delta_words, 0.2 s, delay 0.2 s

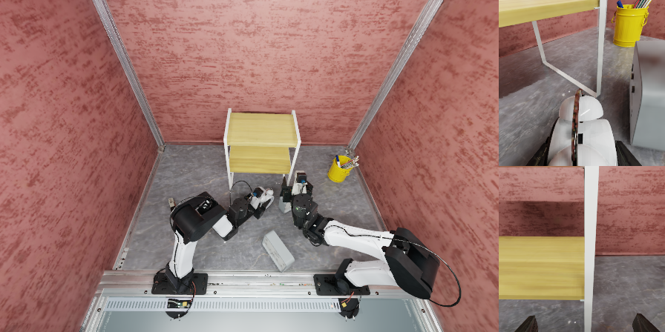R 196 663 476, 1 10 100, 100 -1 0, 69. L 86 805 474, 69 20 70, 71 3 -71, 46. Camera 881, 2 77 64, 100 -2 0

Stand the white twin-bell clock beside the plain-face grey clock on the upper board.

R tipaway 0 open 1 L left 23 up 30 near 54 tipaway 4 cw 4 tipright 4 close 44
